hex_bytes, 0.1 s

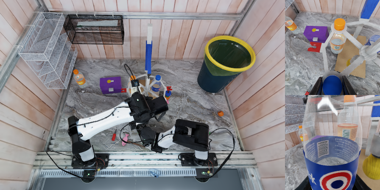R -43 804 364, -40 1 92, 91 9 40, 51. L -35 669 369, -22 63 74, 97 6 23, 29. Camera 947, 1 86 50, 100 -1 0

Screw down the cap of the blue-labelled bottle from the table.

800800800800800800E017EF80680075F80D876C34
